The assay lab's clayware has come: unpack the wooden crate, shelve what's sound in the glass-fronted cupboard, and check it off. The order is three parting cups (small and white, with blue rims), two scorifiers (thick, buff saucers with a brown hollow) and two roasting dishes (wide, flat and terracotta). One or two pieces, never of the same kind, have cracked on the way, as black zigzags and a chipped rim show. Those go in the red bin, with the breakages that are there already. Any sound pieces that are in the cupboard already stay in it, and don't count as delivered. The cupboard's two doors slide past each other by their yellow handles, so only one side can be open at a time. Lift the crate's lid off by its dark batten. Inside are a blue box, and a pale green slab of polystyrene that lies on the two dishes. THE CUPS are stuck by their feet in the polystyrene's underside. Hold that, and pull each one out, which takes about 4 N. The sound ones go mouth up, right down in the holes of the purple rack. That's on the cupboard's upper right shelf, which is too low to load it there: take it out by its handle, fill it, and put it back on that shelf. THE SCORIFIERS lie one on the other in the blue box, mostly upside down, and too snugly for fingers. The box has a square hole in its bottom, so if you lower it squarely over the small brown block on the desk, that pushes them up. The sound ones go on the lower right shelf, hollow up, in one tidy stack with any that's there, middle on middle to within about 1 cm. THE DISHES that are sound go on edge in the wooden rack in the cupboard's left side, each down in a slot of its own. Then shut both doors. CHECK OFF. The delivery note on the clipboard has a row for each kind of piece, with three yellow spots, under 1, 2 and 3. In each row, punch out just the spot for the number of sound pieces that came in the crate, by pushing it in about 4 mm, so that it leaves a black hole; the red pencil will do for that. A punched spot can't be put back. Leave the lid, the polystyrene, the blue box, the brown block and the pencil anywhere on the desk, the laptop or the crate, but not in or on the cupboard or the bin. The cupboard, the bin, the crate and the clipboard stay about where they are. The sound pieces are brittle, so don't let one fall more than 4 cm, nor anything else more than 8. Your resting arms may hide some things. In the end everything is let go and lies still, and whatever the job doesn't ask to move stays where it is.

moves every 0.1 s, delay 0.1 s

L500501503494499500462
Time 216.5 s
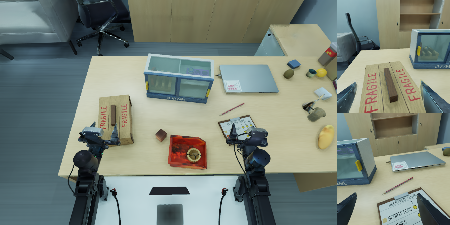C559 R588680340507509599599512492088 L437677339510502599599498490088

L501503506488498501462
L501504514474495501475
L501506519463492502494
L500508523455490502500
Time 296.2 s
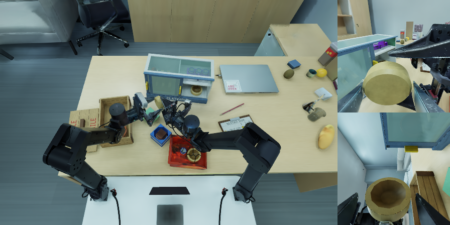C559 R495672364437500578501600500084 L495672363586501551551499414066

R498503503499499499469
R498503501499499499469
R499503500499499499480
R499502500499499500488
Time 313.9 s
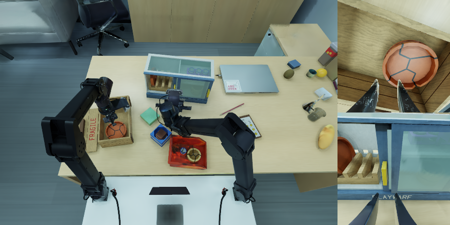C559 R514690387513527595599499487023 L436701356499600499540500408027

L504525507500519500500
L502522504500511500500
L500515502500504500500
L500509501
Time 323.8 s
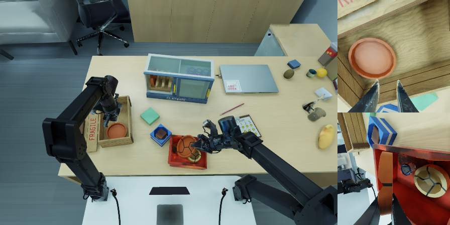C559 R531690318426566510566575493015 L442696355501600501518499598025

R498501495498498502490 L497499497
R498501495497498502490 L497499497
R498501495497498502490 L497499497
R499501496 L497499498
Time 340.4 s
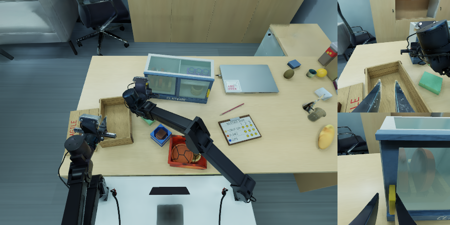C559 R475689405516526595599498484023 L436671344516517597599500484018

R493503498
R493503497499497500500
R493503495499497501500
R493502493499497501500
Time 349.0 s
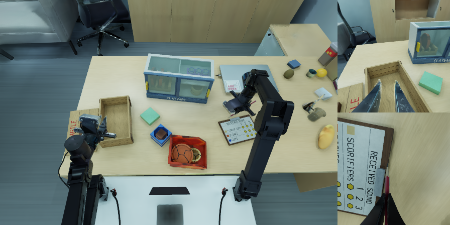C559 R598706369505600493460509591005 L436671344516517597599500484019

R533476479519507458497
R531478480518507460497
R529480483518506463497
R522489489514505472497
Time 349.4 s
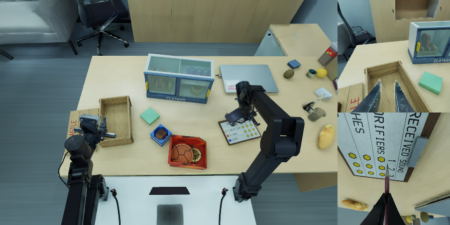C559 R610700359554583510469508595005 L436671344516517597599500484019

R516496494511504480497
R507502500508502491497
R502503503506501497497
R499500505505500500497
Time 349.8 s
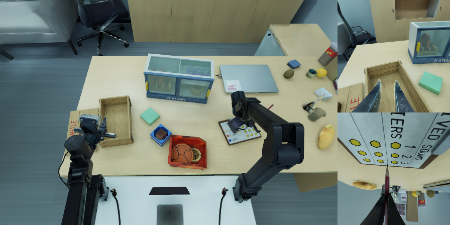C559 R615701356569571514473506596005 L436671344516517597599500484019

R498498504503500501497
R498498504
R498498504
R498498503
R498498503
R498498503
R498499502
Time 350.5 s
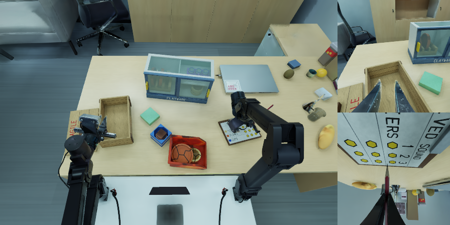C559 R615700357569571516474504596005 L436671344516517597599500484019

R498500501
hold
hold
hold
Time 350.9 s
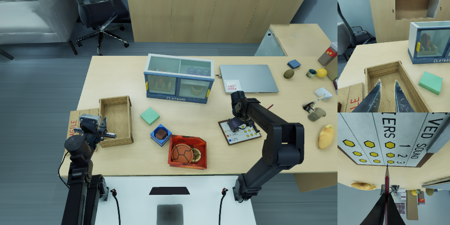C559 R614700357568571516474504596005 L436671344516517597599500484019

hold
R500501501
R501503501
R502507502
R502511502
R502514501
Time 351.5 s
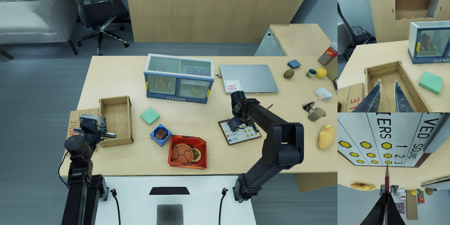C559 R614702358568571517473502596005 L436671344516517597599500484019

R502515500
R501512500
R501510500
R501506499
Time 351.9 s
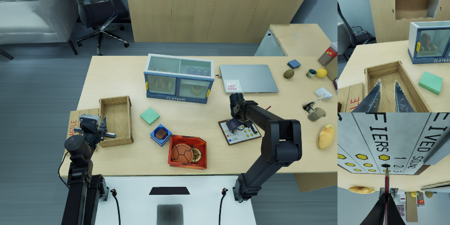C559 R614705359568571517473502596005 L436671344516517597599500484019

R501505499
R500501498
R500497498
R498492494
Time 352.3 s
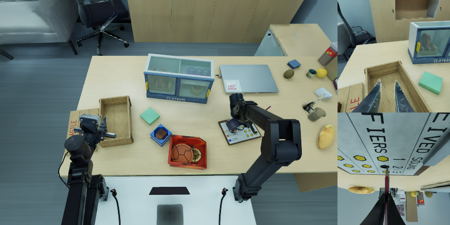C559 R614705359568571517473502596005 L436671344516517597599500484019

R496487491
R493489485
R490494480
R491498481
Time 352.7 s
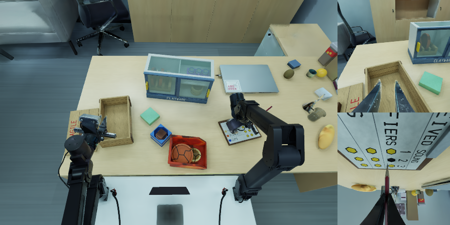C559 R612701354567572518473502596005 L436671344516517597599500484019

R494500485
R499501492
R501502495
R502505497
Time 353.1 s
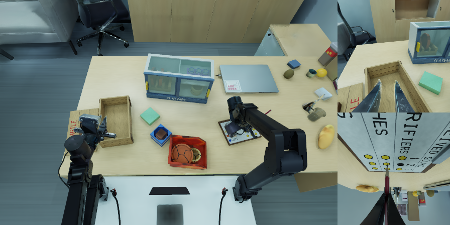C559 R610702351567572517473502596005 L436671344516517597599500484019

R502508498
R502511499
R502512499
R502509500
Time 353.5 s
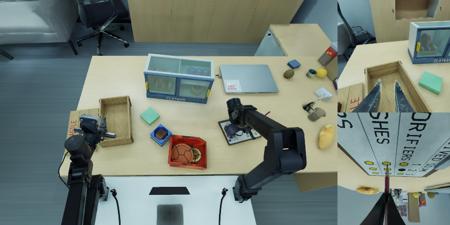C559 R610705351567572517473502596005 L436671344516517597599500484019

R502507499
R501504499
R500504498
R500501498
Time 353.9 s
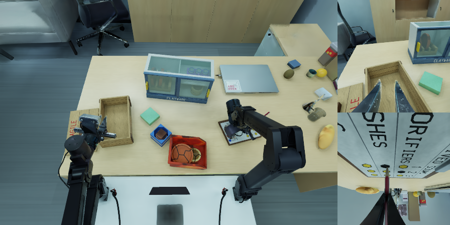C559 R611705351568571517473502596005 L436671344516517597599500484019

R500498498
R504492495
R508487493
R514489490
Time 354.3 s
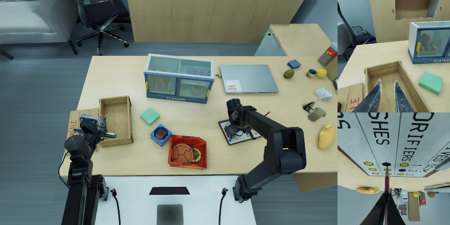C559 R611703350568571518473501596005 L436671344516517597599500484019

R518494486
R515499488
R511500492
R506502497
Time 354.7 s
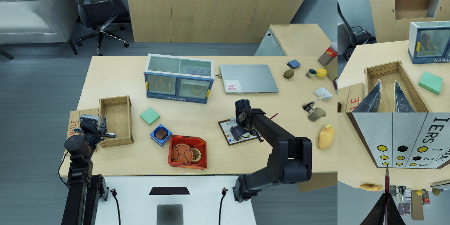C559 R617701346568571517474502597005 L436671344516517597599500484019

R502503499
R501507500
R501511499
R501513499
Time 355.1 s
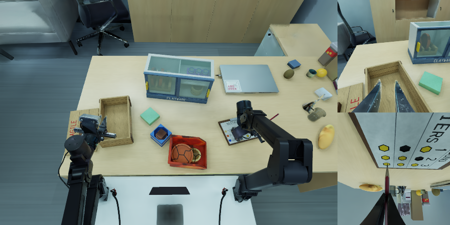C559 R617703346568571517473502596005 L436671344516517597599500484019

R500513499
R500510499
R501508500
R501505499
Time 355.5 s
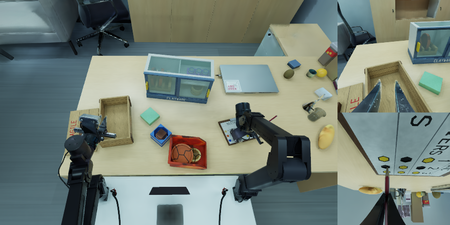C559 R618705346568571518473502596005 L436671344516517597599500484019

R500505499
R499501498
R500498498
R500490498
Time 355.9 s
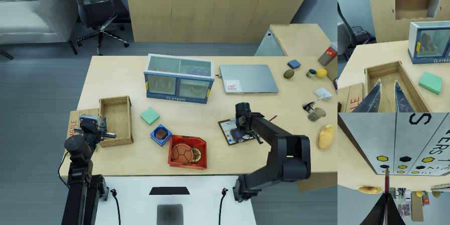C559 R618705346568571517473502596005 L436671344516517597599500484019

R500482499
R501483499
R501489497
R500496497
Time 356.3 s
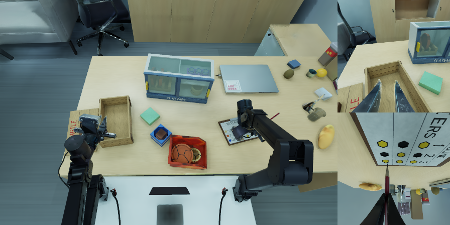C559 R618700346568571518473502596005 L436671344516517597599500484019

R500498498
hold
hold
hold
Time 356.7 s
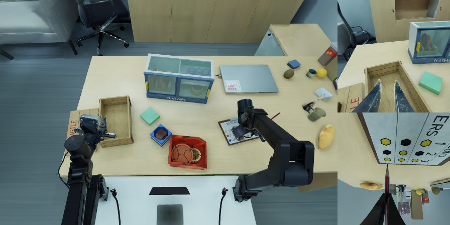C559 R618699346568572517473502596005 L436671344516517597599500484019

R502501498498500504496
R504503497497500509496
R507507493495500521496
R508509490493500530496
R508511487491499539496
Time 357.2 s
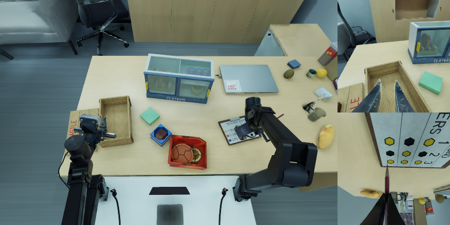C559 R621700344551585512476501597005 L436671344516517597599500484019

R506515485490498544496
R505516483490498547496
R504514483490498548497
R502514484491498544497
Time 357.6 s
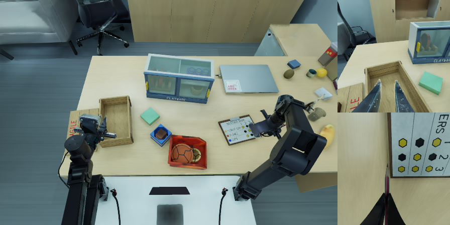C559 R627705340499600498477501597005 L436671344516517597599500484019

R500515485492498540497
R496518488494498529496
R495521492497498520496
R495519496499499511496
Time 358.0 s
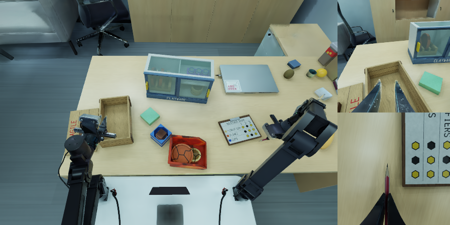C559 R629712336463592489476502597005 L436671344516517597599500484019

R495518499500499506496
R496512499
R496508499
R496504499500501502521
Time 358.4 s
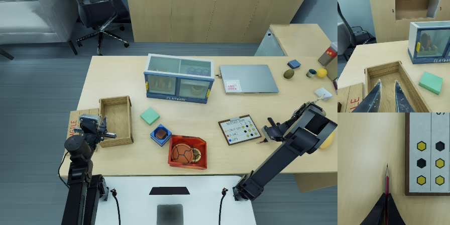C559 R629717336460591489474501597005 L436671344516517597599500484019

R496502499500501502521
R496501499499501502516
R496501499
R496501499
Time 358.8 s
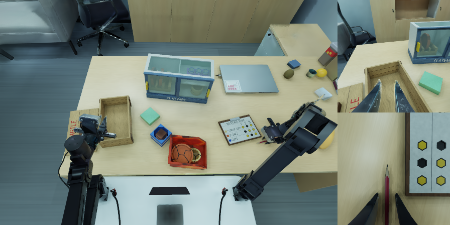C559 R629717336460591489475501597024 L436671344516517597599500484019

R496500499
R497500498
R498500499
hold
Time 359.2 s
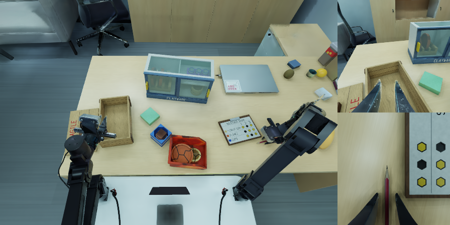C559 R628717335459590489475501597024 L436671344516517597599500484019

hold
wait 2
R500496500
R500492500
R499477498
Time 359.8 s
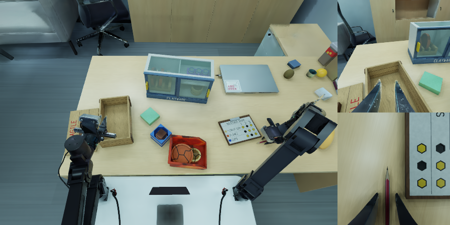C559 R628717335458590488475502597024 L436671344516517597599500484019

R498464496
R495453493
R492451489
R493461489
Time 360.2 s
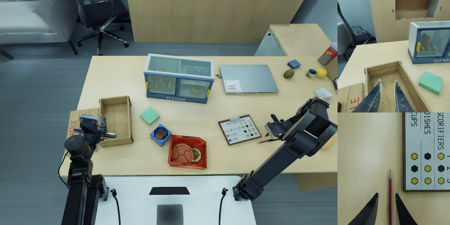C559 R626702334459590489476501597024 L436671344516517597599500484019

R494472491
R498487495
R500494497
R501498499
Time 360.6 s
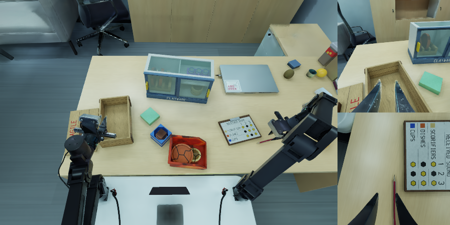C559 R625696332458590488476502597024 L436671344516517597599500484019

R501498499
R501498499
R501498499
R501498499
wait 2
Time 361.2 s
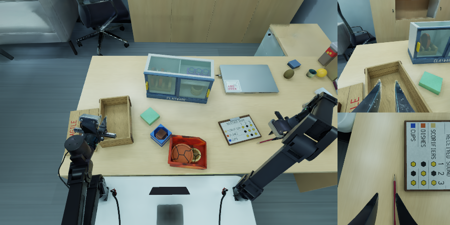C559 R625695331459590488475501597024 L436671344516517597599500484019

hold
hold
hold
hold
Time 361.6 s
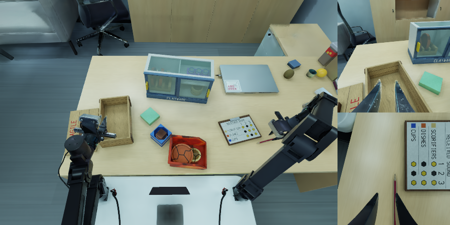C559 R625695331459590488475501597024 L436671344516517597599500484019

hold
hold
hold
hold
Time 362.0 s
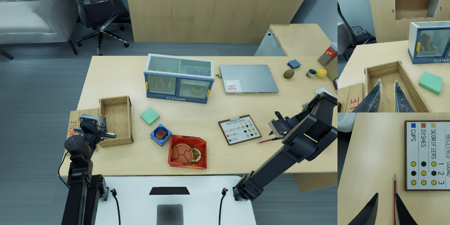C559 R625695331459590488475501597024 L436671344516517597599500484019

hold
hold
hold
hold
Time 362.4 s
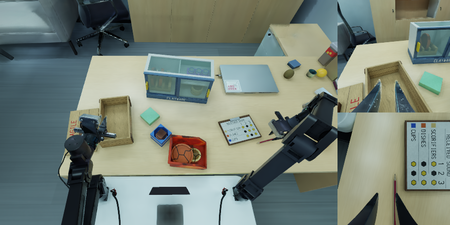C559 R625695331459590488475501597024 L436671344516517597599500484019

done
